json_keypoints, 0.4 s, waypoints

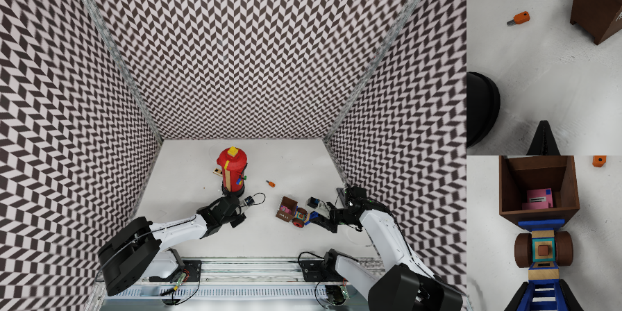R 184 -277 82, 24 47 -85, 89 -46 -1, 31. L 227 26 60, 43 -58 -70, -87 -48 -13, 0. Camera -44 66 797, 63 1 -78, 0 -100 -1
{"right": {"points": [155.3, -333.3, 183.8, 160.8, -264.8, 82.2, 206.3, -288.6, 81.5]}, "left": {"points": [176.1, 95.2, 143.4, 218.5, 21.2, 58.5, 235.8, 30.9, 61.1]}}

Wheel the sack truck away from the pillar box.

{"right": {"points": [161.8, -322.7, 193.6, 177.7, -269.7, 86.6, 195.3, -279.3, 86.4]}, "left": {"points": [176.0, 95.4, 143.4, 218.6, 21.3, 58.5, 235.9, 31.0, 61.1]}}
